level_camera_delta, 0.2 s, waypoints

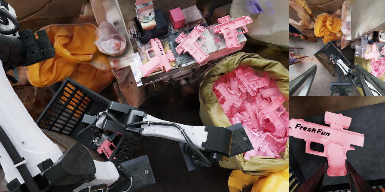R -310 1083 157, -13 98 -14, -76 -1 65, 47. L -329 423 265, -14 88 45, 95 0 30, 92. Camera 694, -11 94 32, 99 12 0

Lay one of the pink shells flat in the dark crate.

R499509499500500500485 L499500500500499501500
